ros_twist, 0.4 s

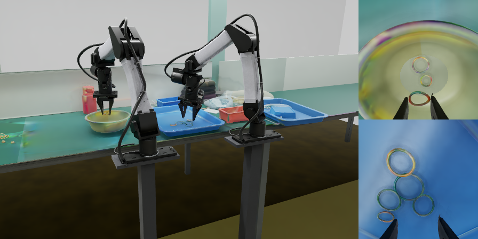R 264 -48 44, 7 7 -100, -78 -62 -10, 46. L 376 303 77, 7 0 -100, -27 -96 -3, 25. Camera -957 515 455, 88 -37 -30, -39 -92 0

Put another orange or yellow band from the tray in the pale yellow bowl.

right_twist: {linear: {x: -0.002, y: 0.000, z: -0.007}, angular: {x: -0.02, y: 0.01, z: 0.00}}
right_gripper: {position: 0.046}
left_twist: {linear: {x: 0.003, y: 0.012, z: -0.003}, angular: {x: 0.00, y: 0.01, z: -0.01}}
left_gripper: {position: 0.020}
